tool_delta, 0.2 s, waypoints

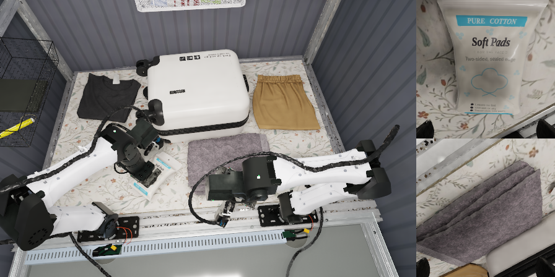R 65 727 255, -15 92 36, -88 -29 37, 93. L -226 788 320, 1 100 5, 81 2 -58, 92. Camera 878, -1 86 50, 100 1 0

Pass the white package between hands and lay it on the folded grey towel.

R503503500499503503501 L501503510498502501501
